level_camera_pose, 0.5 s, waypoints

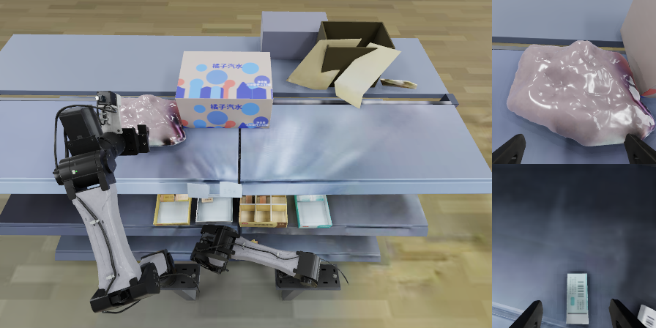R -143 1284 374, -16 72 67, 97 0 23, 61. L -298 552 448, -1 56 83, 100 -2 2, 92. Camera 971, 1 84 54, 100 -1 0
R464821343484572567597500523061 L425638362499556583600498502092

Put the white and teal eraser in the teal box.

R464832345485572568598500522062
